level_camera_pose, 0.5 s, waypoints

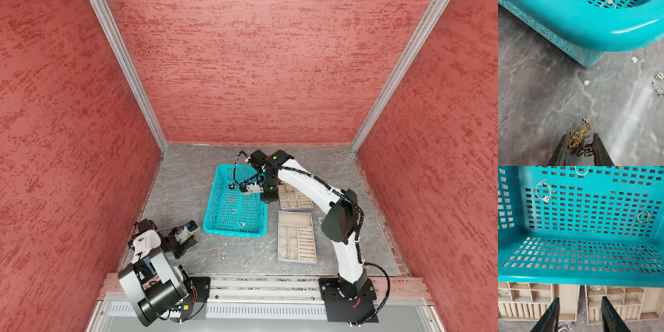R 76 730 427, -6 100 4, 0 -4 100, 42. L -230 843 292, 55 74 38, 57 0 -82, 25. Camera 880, 0 77 63, 100 0 0
R519683357494600504500496600042 L443711323555574538557500418025

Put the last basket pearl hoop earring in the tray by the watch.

R503690351497600505507496600043 L443711323556574538557500418019
